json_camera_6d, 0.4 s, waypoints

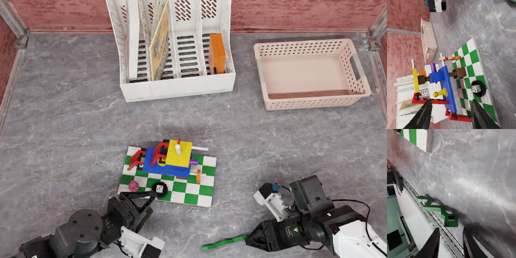R 145 265 777, -70 39 60, 69 13 72, 30. L -99 166 720, 69 -32 65, -25 74 63, 51. Camera 847, -1 -42 -91
{"right": {"position": [0.145, 0.265, 0.777], "rotation": [-0.206, -0.910, 0.359, 0.686, 0.128, 0.716], "gripper": 0.030}, "left": {"position": [-0.099, 0.166, 0.720], "rotation": [0.684, 0.591, -0.428, -0.246, 0.739, 0.627], "gripper": 0.051}}

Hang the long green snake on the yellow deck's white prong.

{"right": {"position": [0.138, 0.260, 0.785], "rotation": [-0.181, -0.920, 0.349, 0.688, 0.135, 0.713], "gripper": 0.029}, "left": {"position": [-0.098, 0.166, 0.720], "rotation": [0.683, 0.593, -0.427, -0.248, 0.737, 0.628], "gripper": 0.053}}
